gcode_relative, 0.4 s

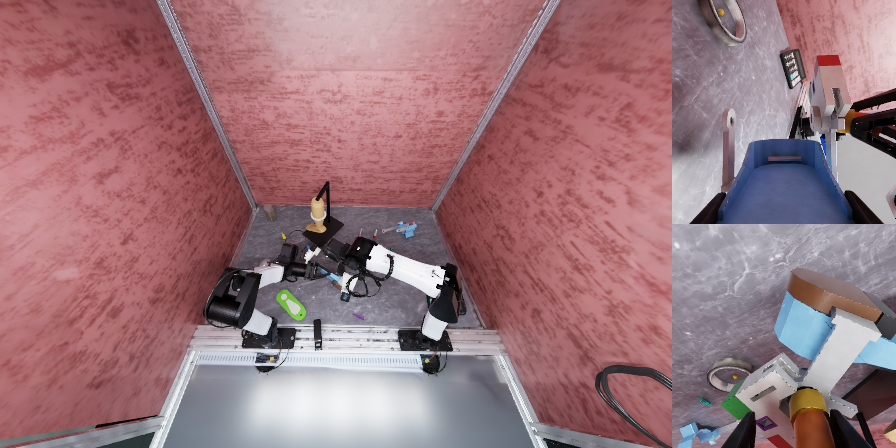R 208 -11 174, 27 -2 -96, 24 97 5, 43. L 223 90 121, -4 -97 -24, -31 -21 93, 68. Camera -130 52 873, 64 0 -77, 1 -100 1

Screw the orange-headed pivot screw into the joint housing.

T1 G91 G1 X-0.2 Y0.7 Z0.0 A0.1 B-0.2 C0.1 S43.4
T2 G91 G1 X0.4 Y0.1 Z0.4 A0.0 B0.0 C0.0 S27.1
